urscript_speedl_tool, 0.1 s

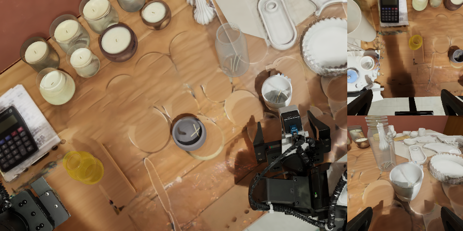R 36 851 285, -14 32 94, 99 -1 15, 94. L -360 604 87, -24 89 38, 84 0 54, 93. Camera 919, -20 92 34, 98 22 0

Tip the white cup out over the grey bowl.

speedl(in_tool([-0.030, -0.025, 0.150, -0.64, 0.09, 0.06]), a=5) # right
rq_move(0) # right
speedl(in_tool([0.000, 0.000, 0.000, 0.00, 0.00, 0.00]), a=5) # left
rq_move(0) # left
